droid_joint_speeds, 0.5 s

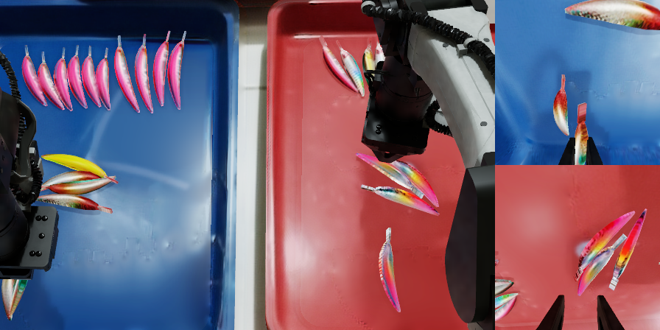R joints 8 136 121 -75 1 111, 458 -168 53, 0 -1 -100, -98 22 0, 30. L joints 2 102 69 -60 0 4, 304 241 55, -4 1 -100, -4 -100 -1, 11. Camera 10 3 859, 46 -1 -89, -1 -100 0

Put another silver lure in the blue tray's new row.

[0.01, 0.01, -0.02, 0.01, 0.02, 0.01, 0.67, 0.00, 0.04, -0.04, 0.04, -0.01, -0.01, 0.94]
